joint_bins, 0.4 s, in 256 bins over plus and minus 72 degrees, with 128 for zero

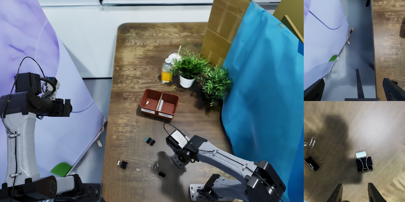R joints 46 70 40 -53 0 9, 135 -166 64, 7 8 -99, 61 -79 -2, 41. L joints 12 77 97 -84 5 11, 274 352 312, 46 0 -89, 0 -100 0, 92. Camera -111 -20 965, 55 -1 -84, 0 -100 1

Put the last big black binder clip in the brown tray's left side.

147 137 134 130 127 197 129 128 128 128 128 128 128 255
